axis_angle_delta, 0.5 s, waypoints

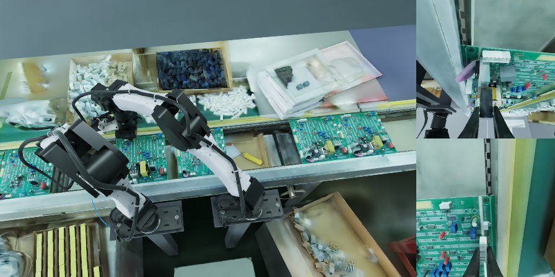R 309 219 264, 0 9 -100, 100 -5 0, 6. L 165 237 297, 10 -52 -85, 99 16 2, 15. Camera -202 3 1106, 49 -7 -87, -12 -99 1

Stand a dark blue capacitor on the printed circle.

right position: 0.1 0.1 0.7; rotation: 0.77 -0.63 0.00 0.9; gripper: 0.0
left position: 0.0 0.0 -1.3; rotation: 0.09 0.52 -0.85 0.3; gripper: 0.0
